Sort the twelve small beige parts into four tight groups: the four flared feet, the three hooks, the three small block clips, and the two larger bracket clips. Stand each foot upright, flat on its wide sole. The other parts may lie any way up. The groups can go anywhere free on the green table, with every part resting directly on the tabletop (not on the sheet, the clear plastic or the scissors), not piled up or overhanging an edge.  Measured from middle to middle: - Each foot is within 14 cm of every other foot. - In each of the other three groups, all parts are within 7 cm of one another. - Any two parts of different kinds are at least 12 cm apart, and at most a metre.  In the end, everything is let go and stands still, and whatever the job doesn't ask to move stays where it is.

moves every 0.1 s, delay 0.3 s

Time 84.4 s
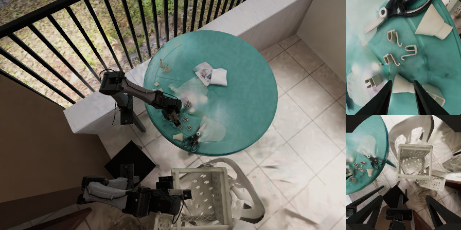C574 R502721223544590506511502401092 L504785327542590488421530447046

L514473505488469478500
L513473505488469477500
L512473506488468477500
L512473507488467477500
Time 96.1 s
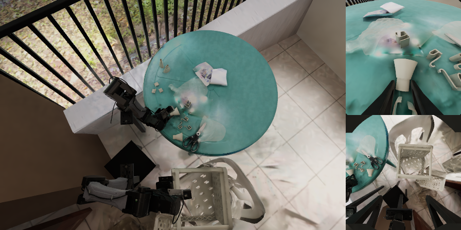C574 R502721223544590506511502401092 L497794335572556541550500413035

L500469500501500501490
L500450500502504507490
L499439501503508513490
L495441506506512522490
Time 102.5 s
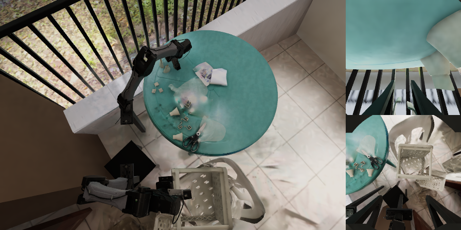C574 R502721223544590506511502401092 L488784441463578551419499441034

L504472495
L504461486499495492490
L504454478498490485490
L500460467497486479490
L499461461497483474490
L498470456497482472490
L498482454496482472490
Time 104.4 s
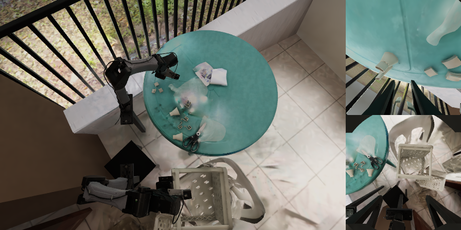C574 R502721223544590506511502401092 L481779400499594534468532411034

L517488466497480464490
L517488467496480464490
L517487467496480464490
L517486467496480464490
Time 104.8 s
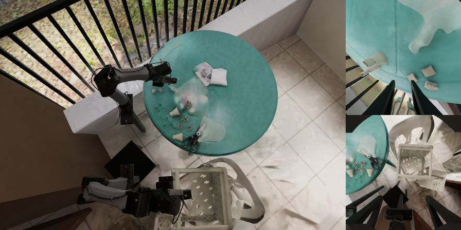C574 R502721223544590506511502401092 L480781387516592535490537408034

L516486468496480464490
L514486470496479464490
L513486472496477464490
L513485472495477464490
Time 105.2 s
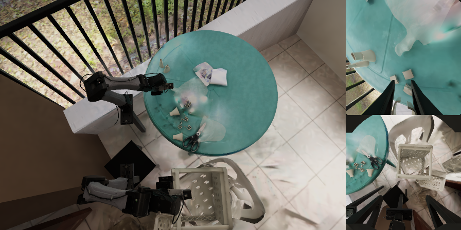C574 R502721223544590506511502401092 L479783374532588536511534407034

L512485473495476464490
L511485474494475464490
L509489476493474463490
L509492479492473463490
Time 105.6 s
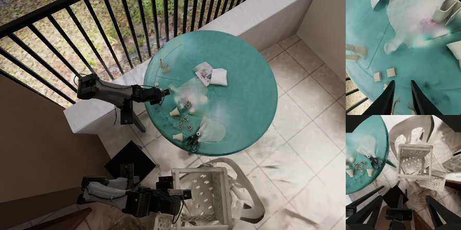C574 R502721223544590506511502401092 L479785362547579540529529409034

L509491489492476469490
L509496496492479474490
L509499500492483477490
L509502498493487479490
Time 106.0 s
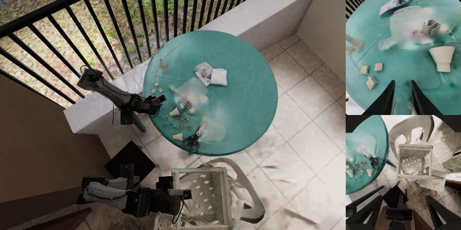C574 R502721223544590506511502401092 L479787351558567546546520413034

L510501495493490481490
L512498494493492482490
L513494494493493484490
L511495496494495486490
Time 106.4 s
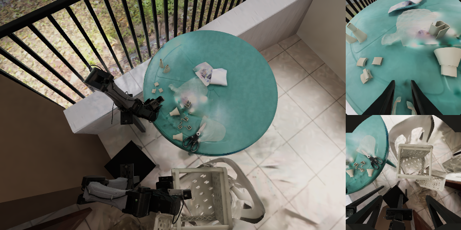C574 R502721223544590506511502401092 L478791351558561553558515420034

L510496497494496488490
L508499497495496490490
L508500497495497491490
L508499497495497492490
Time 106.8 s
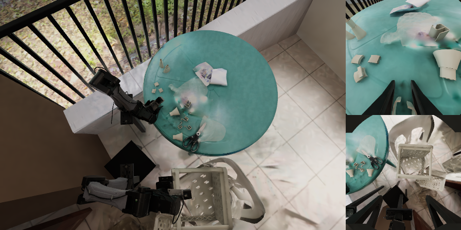C574 R502721223544590506511502401092 L479793351560558555562509422034

L506499496494498494490
L504500496494499495490
L503500496494499496490
L503500496494499496490
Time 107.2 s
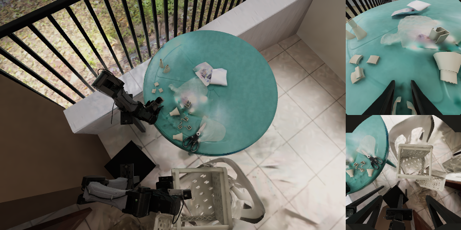C574 R502721223544590506511502401092 L480794351562555556563507423034

L503500496495499497490
L503500496495499497490
L503500497496500498490
L502499497497500498490
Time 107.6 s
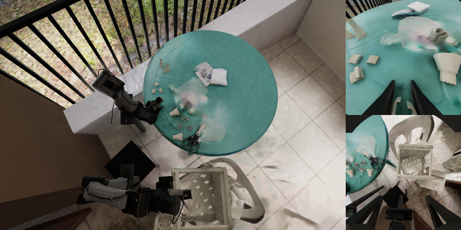C574 R502721223544590506511502401092 L480794351563554556564505423034

L502499498
hold
hold
hold
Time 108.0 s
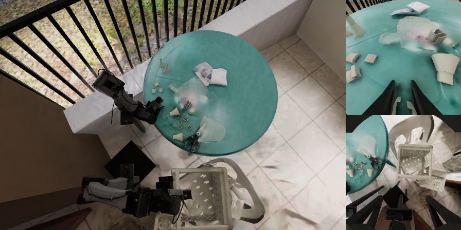C574 R502721223544590506511502401092 L481794350563555554564502424034

hold
L500499500500500500525
L500499501500500500525
L500499501500500500521
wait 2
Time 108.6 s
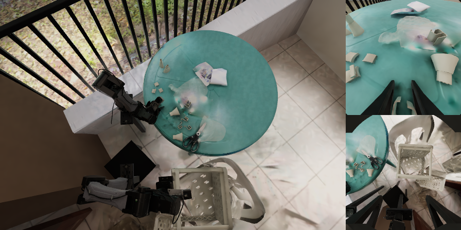C574 R502721223544590506511502401092 L481794350564556554564501423046

hold
L500482501
L500465500501501501500
L508457490499508505500
L513460482499515512500
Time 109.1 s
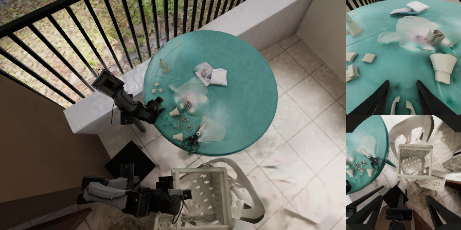C574 R502721223544590506511502401092 L481793349564556553564499423057

L513483477501518519495
L512499477502518520495
L511508476501516518500
L511507479500513514500
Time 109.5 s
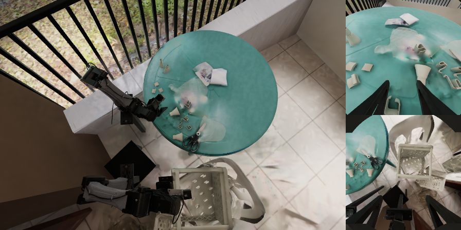C574 R502721223544590506511502401092 L486779345570556545559492419056

L512505482499511509500
L512504485498508506500
L511504488498506504500
L513501488498505502500
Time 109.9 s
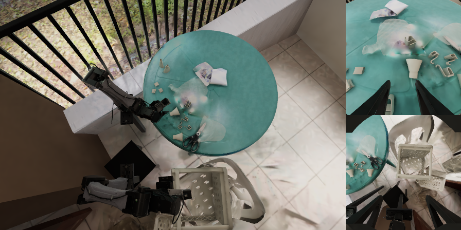C574 R502721223544590506511502401092 L489780339566566535547500412053

L516498487497504500500
L517497487497504499500
L517497487497504499500
L516496489497503499500
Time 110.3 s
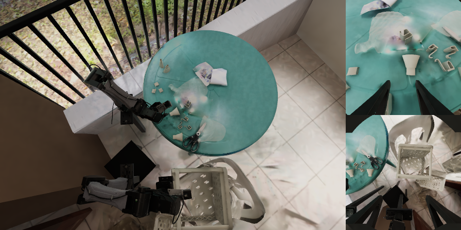C574 R502721223544590506511502401092 L489783336563571531542503409053

L515495491498502498500
L513494493498502498500
L512494494498501498500
L511494495
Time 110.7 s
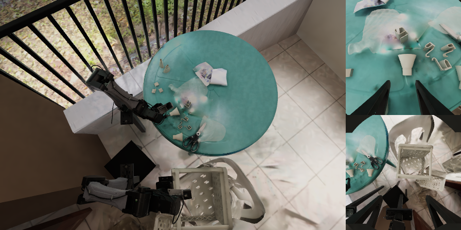C574 R502721223544590506511502401092 L491785334563572529539503408053

L511493495499501497500
L509494496
L506497497
L503499499
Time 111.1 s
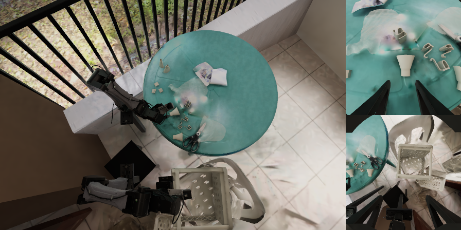C574 R502721223544590506511502401092 L492784334563572528538502408053

hold
hold
hold
hold
